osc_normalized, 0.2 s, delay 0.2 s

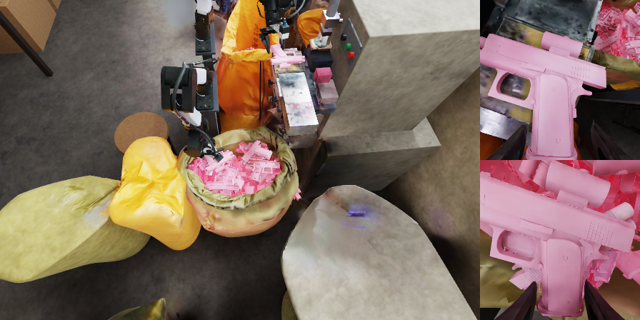R -21 -365 -249, 9 -4 -99, -71 -70 -3, 47. L 317 -26 29, 13 -57 -81, -95 -30 5, 64. Camera 91 -946 811, 3 45 -89, 100 -8 0

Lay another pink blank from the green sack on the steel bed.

[0.000, 0.002, 0.062, 0.004, -0.001, -0.001, 0.60, -0.067, 0.133, 0.097, 0.005, 0.003, -0.017, -0.40]
